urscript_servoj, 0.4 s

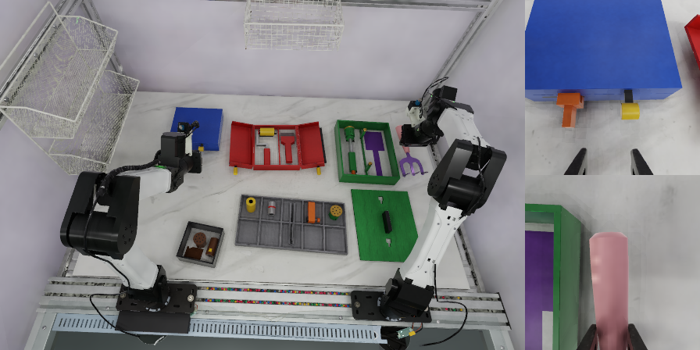R joints -16 133 113 -51 -7 -18, 512 -437 55, 33 3 -95, 5 -100 -2, 22. L joints -5 96 43 10 -2 -3, 420 272 59, 73 -4 -68, -3 -100 3, 31. Camera -110 45 853, 51 0 -86, 3 -100 2
servoj([-0.2876, 2.3297, 1.9727, -0.8940, -0.1189, -0.3199]) # right
rq_move(196) # right
servoj([-0.0800, 1.6828, 0.7462, 0.1832, -0.0370, -0.0597]) # left
rq_move(170) # left

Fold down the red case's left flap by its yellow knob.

servoj([-0.1634, 2.1468, 1.8603, -0.7803, -0.0239, -0.0943]) # right
rq_move(255) # right
servoj([-0.2640, 1.5617, 0.6947, 0.1473, -0.2606, -0.2406]) # left
rq_move(169) # left
